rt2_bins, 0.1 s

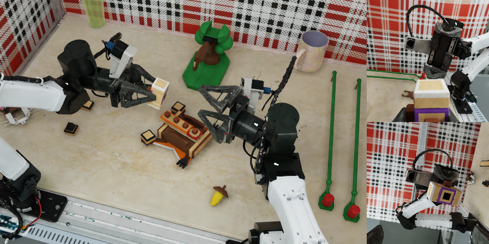R 192 -100 297, 32 94 7, 16 2 -99, 94. L 221 22 270, -5 -100 6, -99 6 11, 42. Camera -397 -216 952, 62 17 -77, 27 -96 0

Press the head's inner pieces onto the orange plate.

0 127 122 123 115 128 125 1 133 129 124 142 134 138 255
